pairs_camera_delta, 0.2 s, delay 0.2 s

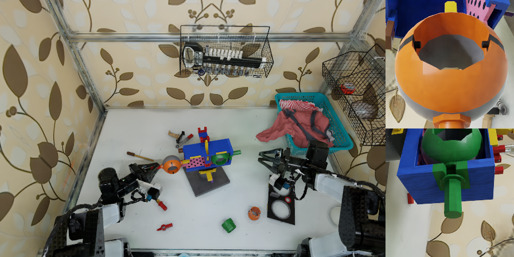R 261 109 839, -93 -19 33, -7 -76 -65, 31. L -138 145 844, 75 -43 50, 5 80 60, 10. Camera 893, -2 -63 -78

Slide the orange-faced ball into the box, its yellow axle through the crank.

R: position x=-4 y=+1 z=-3 rotation rx=+0.0 ry=-1.8 rz=-1.2 grip=+1 | L: position x=+4 y=-6 z=-9 rotation rx=+3.9 ry=+0.6 rz=+1.1 grip=-10
